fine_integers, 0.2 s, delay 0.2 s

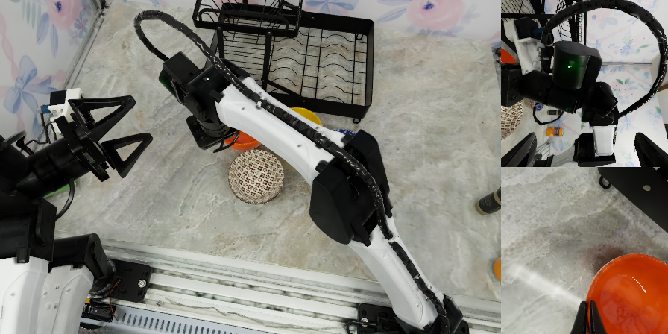R 324 123 80, 29 7 -95, 57 -81 11, 3. L 205 212 281, 71 -70 -2, 1 -2 100, 93. Camera -39 -8 718, 42 7 -91, 16 -99 0
32443,12280,8017,29325,9557,4762,344,20541,21162,28087,15018,6190,6200,9300

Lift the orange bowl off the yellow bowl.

32625,13544,13998,30569,8991,7302,0,20539,21161,28095,15018,6188,6201,9300
